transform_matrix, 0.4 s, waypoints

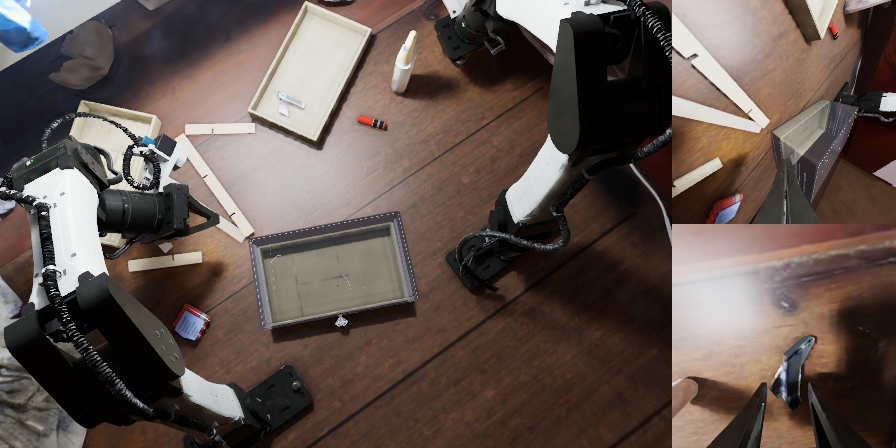R 316 -383 30, 18 -9 -98, -15 -99 6, 42. L 274 124 99, -34 -62 -71, -33 -63 70, 0. Camera 46 56 856, 15 -10 -98, -56 -83 0
right matrix: 0.973 -0.149 0.179 0.316 -0.135 -0.987 -0.085 -0.383 0.189 0.059 -0.980 0.030; gripper: 0.042
left matrix: 0.881 -0.332 -0.338 0.274 -0.474 -0.628 -0.618 0.124 -0.007 0.704 -0.710 0.099; gripper: 0.000

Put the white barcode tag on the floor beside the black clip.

right matrix: 0.968 -0.150 0.201 0.333 -0.135 -0.987 -0.083 -0.384 0.211 0.054 -0.976 0.080
left matrix: 0.880 -0.333 -0.339 0.274 -0.475 -0.628 -0.617 0.124 -0.008 0.703 -0.711 0.099
